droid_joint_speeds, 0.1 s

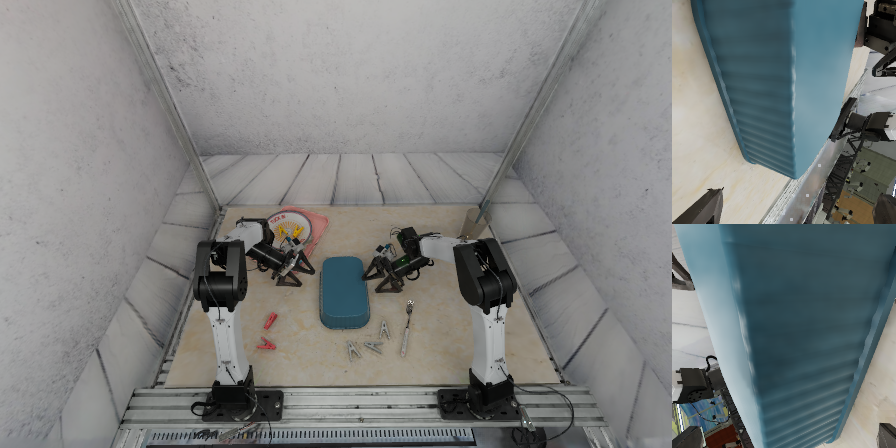R joints 17 124 80 -46 -58 8, 331 -56 63, -23 82 -52, 1 -53 -85, 94. L joints -1 124 89 -78 54 18, 331 164 105, -24 -80 -55, -2 -56 83, 83. Camera -139 59 879, 67 0 -74, 0 -100 -1

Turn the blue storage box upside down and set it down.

[-0.05, -0.11, 0.09, -0.25, -0.04, -0.10, 0.00, 0.00, 0.00, 0.00, 0.00, 0.00, 0.00, 0.11]
